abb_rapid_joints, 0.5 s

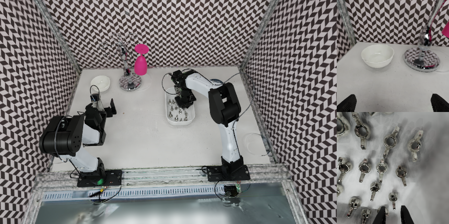R joints 27 123 97 -64 4 6, 366 -128 54, 1 -7 -100, 37 -93 7, 21. L joints 0 91 13 68 -3 -2, 372 317 123, 98 6 -19, 7 -100 3, 91. Camera -184 -2 891, 53 -3 -85, -4 -100 1
T_ROB_R: MoveAbsJ [27.3,123.5,97.1,-64.3,4.1,5.9], vmax, fine, tool0;
T_ROB_R: g_MoveTo 20.8;
T_ROB_L: MoveAbsJ [0.0,90.9,13.2,67.8,-3.4,-1.8], vmax, fine, tool0;
T_ROB_L: g_MoveTo 91.4;

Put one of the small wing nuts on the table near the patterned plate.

T_ROB_R: MoveAbsJ [27.2,123.5,96.2,-63.0,4.8,4.3], vmax, fine, tool0;
T_ROB_R: g_MoveTo 19.6;
